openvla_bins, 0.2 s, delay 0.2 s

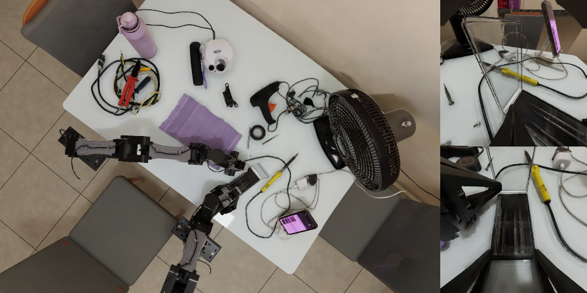R 47 193 1296, 61 -40 68, 59 80 -6, 69. L 118 96 1280, 91 34 24, -33 94 -10, 0. Camera 1320, 0 -7 -100

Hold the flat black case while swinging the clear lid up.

128 128 128 128 128 128 177 122 114 118 128 128 125 0
